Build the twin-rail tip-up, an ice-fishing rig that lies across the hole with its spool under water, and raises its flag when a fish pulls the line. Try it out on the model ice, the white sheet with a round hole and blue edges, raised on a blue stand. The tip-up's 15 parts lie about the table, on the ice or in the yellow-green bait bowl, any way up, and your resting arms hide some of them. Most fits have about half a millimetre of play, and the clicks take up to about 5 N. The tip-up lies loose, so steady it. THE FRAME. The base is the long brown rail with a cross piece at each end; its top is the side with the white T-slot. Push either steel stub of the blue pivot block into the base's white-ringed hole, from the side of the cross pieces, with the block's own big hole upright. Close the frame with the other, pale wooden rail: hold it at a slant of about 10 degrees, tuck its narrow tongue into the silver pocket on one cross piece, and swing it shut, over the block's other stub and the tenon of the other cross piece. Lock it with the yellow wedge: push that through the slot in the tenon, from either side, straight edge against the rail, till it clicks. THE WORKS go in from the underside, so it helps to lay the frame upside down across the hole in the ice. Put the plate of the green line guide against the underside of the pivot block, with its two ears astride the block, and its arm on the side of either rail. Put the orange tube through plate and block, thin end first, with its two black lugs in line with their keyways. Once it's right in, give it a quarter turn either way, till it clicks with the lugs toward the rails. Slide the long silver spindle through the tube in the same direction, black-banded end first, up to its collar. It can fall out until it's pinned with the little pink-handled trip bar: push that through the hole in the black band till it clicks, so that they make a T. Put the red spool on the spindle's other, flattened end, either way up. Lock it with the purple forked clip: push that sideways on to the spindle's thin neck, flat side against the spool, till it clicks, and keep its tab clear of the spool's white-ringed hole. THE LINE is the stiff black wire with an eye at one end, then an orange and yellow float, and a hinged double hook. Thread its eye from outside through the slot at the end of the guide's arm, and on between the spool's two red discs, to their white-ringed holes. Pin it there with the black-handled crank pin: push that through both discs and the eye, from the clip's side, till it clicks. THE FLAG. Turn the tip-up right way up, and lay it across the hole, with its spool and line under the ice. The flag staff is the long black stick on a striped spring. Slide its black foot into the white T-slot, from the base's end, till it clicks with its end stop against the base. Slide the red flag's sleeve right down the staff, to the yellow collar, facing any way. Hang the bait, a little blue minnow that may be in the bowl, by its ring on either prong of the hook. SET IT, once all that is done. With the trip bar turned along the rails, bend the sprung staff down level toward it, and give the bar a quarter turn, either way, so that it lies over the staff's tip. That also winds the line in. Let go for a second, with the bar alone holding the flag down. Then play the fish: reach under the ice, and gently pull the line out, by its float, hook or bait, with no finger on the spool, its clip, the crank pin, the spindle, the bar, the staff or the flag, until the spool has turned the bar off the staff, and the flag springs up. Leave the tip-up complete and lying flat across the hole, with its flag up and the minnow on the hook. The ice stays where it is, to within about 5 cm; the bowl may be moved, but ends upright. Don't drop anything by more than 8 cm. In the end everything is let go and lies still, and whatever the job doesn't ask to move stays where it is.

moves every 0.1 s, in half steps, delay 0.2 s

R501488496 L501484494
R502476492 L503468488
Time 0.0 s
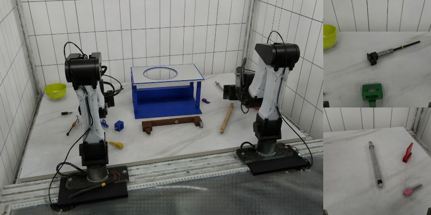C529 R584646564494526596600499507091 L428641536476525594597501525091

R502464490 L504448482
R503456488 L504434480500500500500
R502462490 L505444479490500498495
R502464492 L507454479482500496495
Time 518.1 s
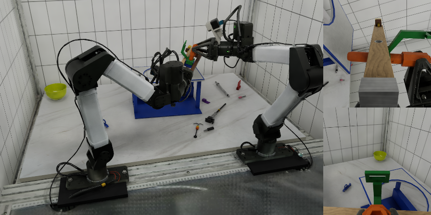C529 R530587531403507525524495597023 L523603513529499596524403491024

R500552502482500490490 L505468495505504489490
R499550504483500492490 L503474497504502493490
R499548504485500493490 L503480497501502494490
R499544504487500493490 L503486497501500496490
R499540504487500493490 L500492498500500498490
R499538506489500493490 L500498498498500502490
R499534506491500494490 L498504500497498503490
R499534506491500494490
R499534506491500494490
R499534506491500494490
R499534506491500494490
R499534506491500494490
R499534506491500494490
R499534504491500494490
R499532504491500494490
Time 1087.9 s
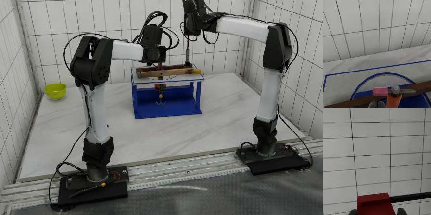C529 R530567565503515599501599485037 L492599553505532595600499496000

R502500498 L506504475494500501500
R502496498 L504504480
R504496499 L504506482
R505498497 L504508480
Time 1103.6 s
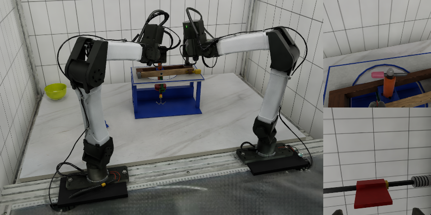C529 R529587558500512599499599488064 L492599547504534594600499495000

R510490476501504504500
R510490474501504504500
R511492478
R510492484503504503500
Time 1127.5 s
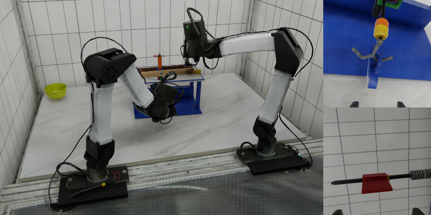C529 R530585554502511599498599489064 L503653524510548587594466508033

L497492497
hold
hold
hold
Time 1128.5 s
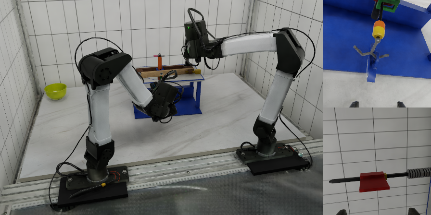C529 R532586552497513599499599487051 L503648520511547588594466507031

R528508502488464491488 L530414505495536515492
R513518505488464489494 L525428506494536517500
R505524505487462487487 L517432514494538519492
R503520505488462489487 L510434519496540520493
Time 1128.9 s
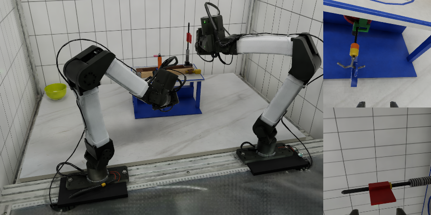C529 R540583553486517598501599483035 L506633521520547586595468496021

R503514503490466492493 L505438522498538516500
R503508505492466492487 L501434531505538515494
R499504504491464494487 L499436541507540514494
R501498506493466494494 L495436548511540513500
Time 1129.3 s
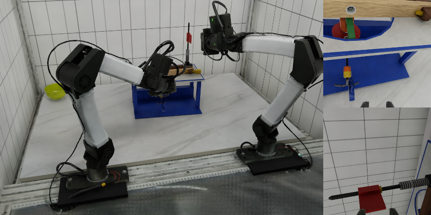C529 R542586555474524593508597477016 L505624525528550582595474483010

R496488507495464497491 L490432553516538512493
R493478513497464497491 L490436555520540513493
R492478517498464498500 L487440557520538513500
R486488528497464497500 L483442558524536514500
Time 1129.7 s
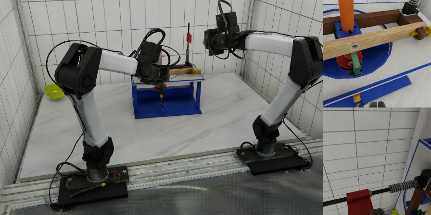C529 R545588558463530588513595472000 L500615533535547581594480471000

R480494532495462497500 L484444554524536514500
R478492534496464499500 L486450546524534512500
R470490532498470500500 L490450543524532510500
R467488527502474500500 L494454536523528509500
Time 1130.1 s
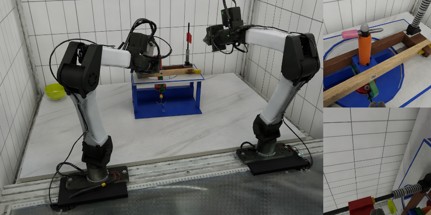C529 R544588565452535580518593470000 L493608542541542581591489460000

R468488526504480501500 L498456534521524507500
R474486523504484501500 L499456531521522507500
R481484520506490501500 L508466530518518504500
R484482517507494504500 L514474530516516502500
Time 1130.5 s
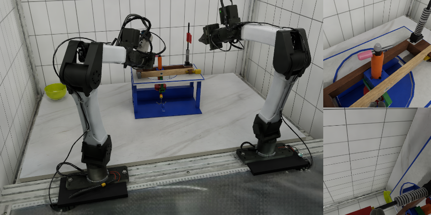C529 R540590570445538574522592468000 L490605546545539580588495452000

R485484513507496504500 L518480529512512501500
R484482515507496504500 L516478530512510501500
R484478517509498504500 L513474532515510499500
R482474518511498505500 L513472532515510499500
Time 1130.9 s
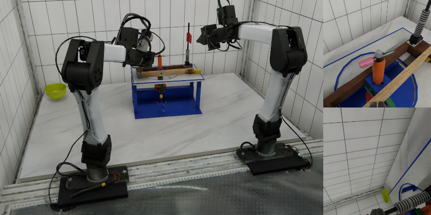C529 R538592572444540573523592467000 L490605548547540579586497450000

R485472513511498505500 L512474527513508499500
R488468510511498505500 L509474523513508499500
R492466506513498505500 L508472520513506499500
R492466506513498505500 L508474518513506499500
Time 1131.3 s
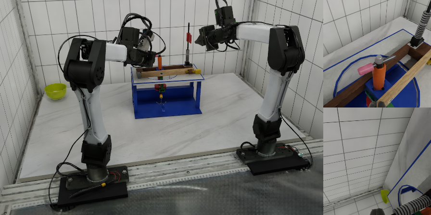C529 R537593573444541572523591467000 L491605549548539579586498449000

R492470506511498505500 L508474518513506499500
R492470506511498505500 L508474518513506499500
R493470505511498505500 L506474518511506498500
R493470505511498505500 L506476518511506498500
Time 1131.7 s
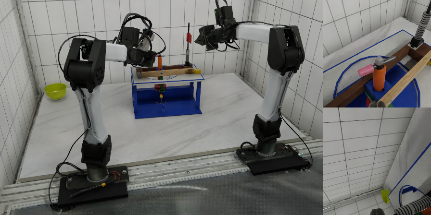C529 R537593573444540572523592467000 L491605550548539579586498449000

R492470506511498505500 L505478513511506498500
R492470506511498505500 L504482511509506498500
R493470505511498505500 L504484511509506498500
R493470505511498505500 L504486511506504499500
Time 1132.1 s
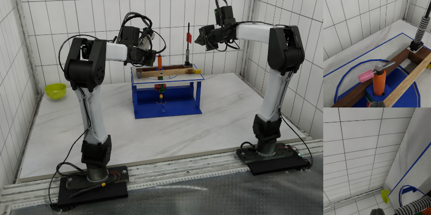C529 R537593573444540572523592467000 L492603550549537579585499448000

R492470506511498505500 L504488509506504499500
R492470506511498505500 L504490509506504499500
R492470506511498505500 L504488509506504499500
R492470506511498505500 L504490509506504499500
R492470506511498505500 L504490509504504499500
R495474505509498504500 L504490509504504499500
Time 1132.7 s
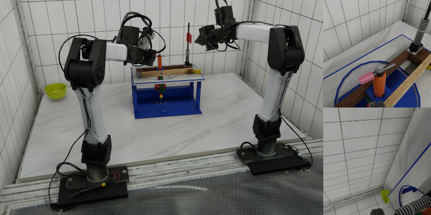C529 R537592573444540573523592467000 L492603551549536579585499448000

R495482503507498504500 L504490509504504499500
R498492502 L504490509504504499500
R498496500 L504490509504504499500
L502490509504504499500
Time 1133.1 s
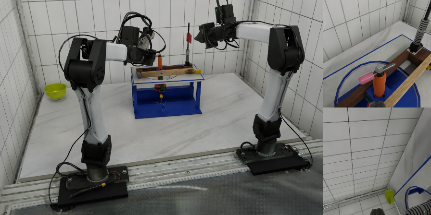C529 R536589574443536574521593471000 L492603551549536579585499447000

L501490506
L501492504
L502494502
L502496502
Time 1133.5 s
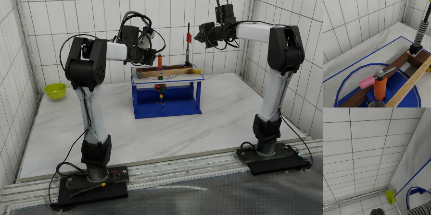C529 R536589574443535574521594472000 L492602552550535579584499446000

L502496500
R481494494 L501498504
R463488490 L503498507
R452486487 L504500509
R455490492 L504500509
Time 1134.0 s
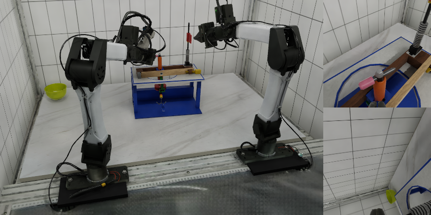C529 R533588573441535573522594473000 L492602552551535579584499446000

R462502496496508499500 L505498507
R464510496494508501500 L505496507
R462516494494508501500 L506496508
R462518494494508501500 L506496510
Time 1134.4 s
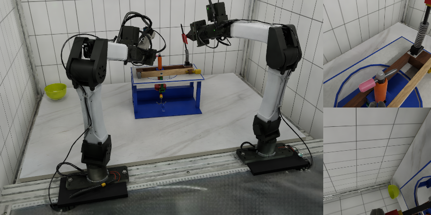C529 R524586571440534573522594475000 L493603553551535579584499446000

R462522496496506501500 L506498510
R462522498495506503500 L506498508
R466528498497506503500 L506500508
R466534498497508503500 L508498508
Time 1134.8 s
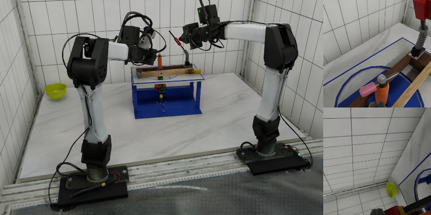C529 R517589568441535572523594474000 L493603554551535579584499446000

R469546499498508502500 L508498508
R473562500494508501500 L508498508
R481570502494506499500 L507498506
R489566504494506499500 L505498503
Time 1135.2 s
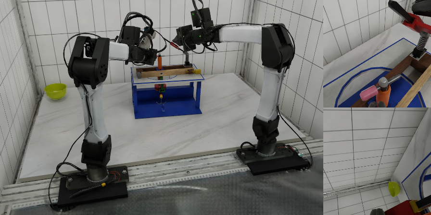C529 R510592567440533573522594475000 L493604555551535579584499446000

R495558505494506499500 L506496501
R499544506494508499500 L504496501
R501544504494508499500 L504496501
R503544503494506499500 L504496501
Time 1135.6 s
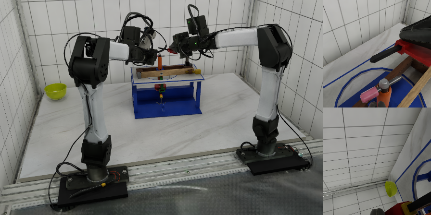C529 R508597567440533573522594475000 L493604556551535579584499446000

R505550503492506498500 L506496501
R505550503492506498500 L506496501
R503552503493506496500 L504496501
R503552503491506496500
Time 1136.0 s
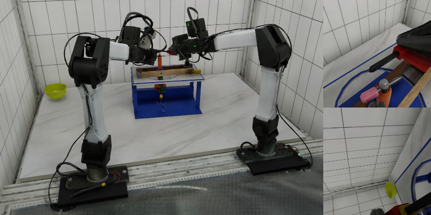C529 R507599567440531574520595476000 L493604556551535579584499446000

R505546503491506496500
R506540501493504496500
R508536502493504496500
R508536502493504496500
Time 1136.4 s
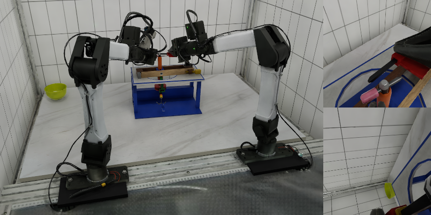C529 R507601567440531574520595476000 L493604556551535579584499446000

R508534502491504496500
R508536502491504496500
R508536500491504496500
R508536500491504496500
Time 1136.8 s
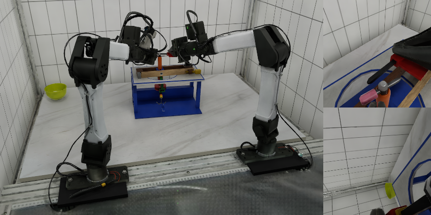C529 R507601567440531574520595476000 L494603556551534579584499446000

R508536500491504496500
R508536502491504496500
R508536502491504496500
R508532502493504496500
R508530502493504496500
R508528502493504496500
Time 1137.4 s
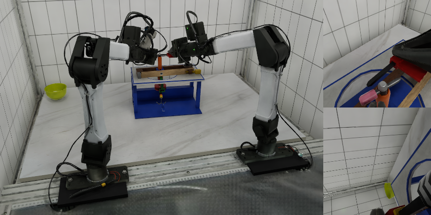C529 R507602567440532574520595476000 L494603556551534579584499446000

R508526502493504496500
R508526502493504496500
R508526502493504496500
R508526502493504496500
R508526502493504494500
R508524502495504495500
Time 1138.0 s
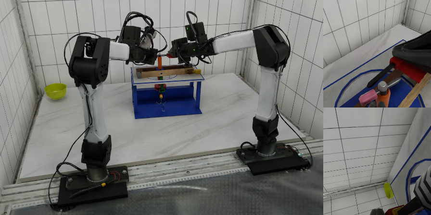C529 R507603567440532574520595475000 L494603556551534579584499446000

R506522501495504495500
R506520501495504495500
R506518501495502497500
R504516499
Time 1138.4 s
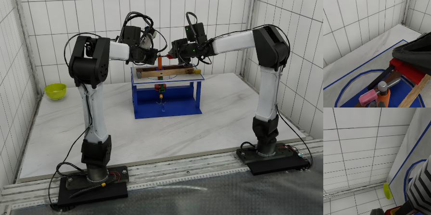C529 R507604567441533574520595474000 L494603556551534579584499446000

R504516499
R504516499
R504516499 L497500505
R504516499 L493498511
R504516499 L491498514
R504514499 L490500516
R504512499 L490502516
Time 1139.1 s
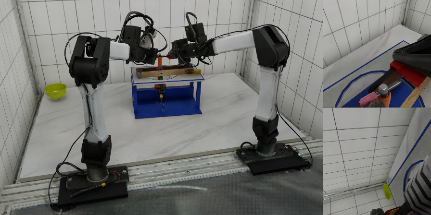C529 R507604567441533574520594474000 L494603557551534579584500446000

R504510501 L490504518
R504508501 L492506519
R504508501 L494506517
R502506500 L495508515
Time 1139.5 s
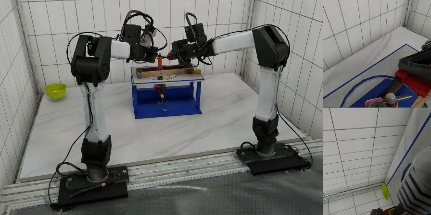C529 R507605567442534574521594473000 L494602560551533580584500446000

R504506501 L497508514
R502506500 L497510512
R502506500 L498510510
R504506501 L499510506
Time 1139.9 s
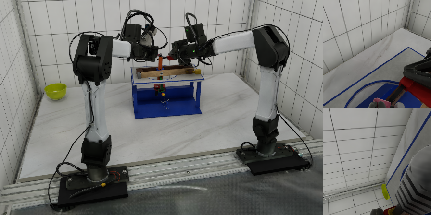C529 R507605567442534574521594473000 L494602562551533580584500447000

R502506500 L497510503
R502506500 L498510502
R502504500 L496510499
R502504500 L497510497
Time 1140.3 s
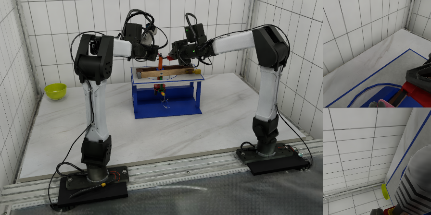C529 R507605567442534574521594473000 L495602564551533580584500447000

R502504500 L497510497
R503504503 L497510497
R502504500 L497512497
R502504500 L497512497
R502504502 L497510497
L497510497
L497510497
L497510497
L497510497
L496508499
L496506499
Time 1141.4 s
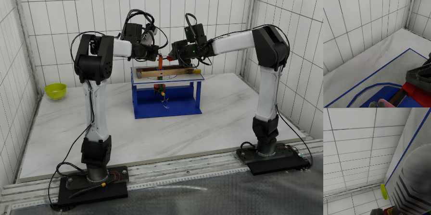C529 R507606567442535573521594472000 L495602564551533580584500446000

L498504500
hold
hold
L494500499
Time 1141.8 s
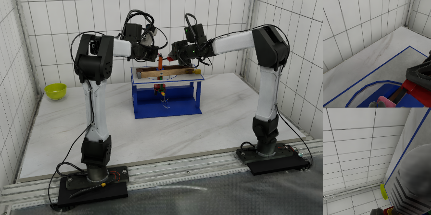C529 R507606567442535573521594472000 L494603563551534579584499446000

L492500498
R500496500 L487500495
R500494500 L484498490
R500490500 L484494482
R500484500 L483492474
R500478500 L482488463
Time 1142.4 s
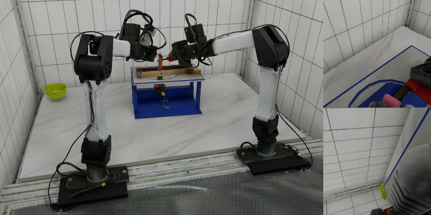C529 R508606567442536573522593471000 L492603564551535579584499446000

R500472502 L479480456
R500466502 L478474454
R500462502 L477474456
R500460502 L481482459
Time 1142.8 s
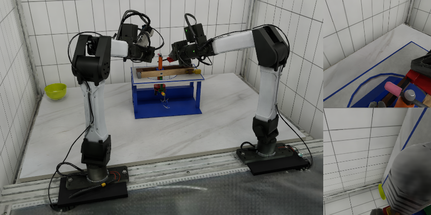C529 R508606567442537573523593470000 L490603561551535579584499446000

R500456502 L484488464
R500452502505500503500 L487492466
R500450500505500503500 L488494471
R508444490505500503500 L491494475
